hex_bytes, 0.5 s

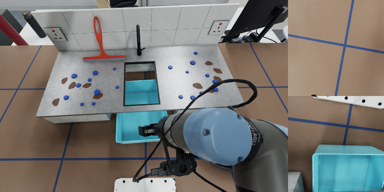R 44 473 134, -19 93 31, -98 -15 -15, 87. L -798 463 340, -3 100 2, 99 2 16, 87. Camera 700, -1 87 49, 100 1 0

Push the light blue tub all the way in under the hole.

9A586998681394E8A6021800800800800800800008
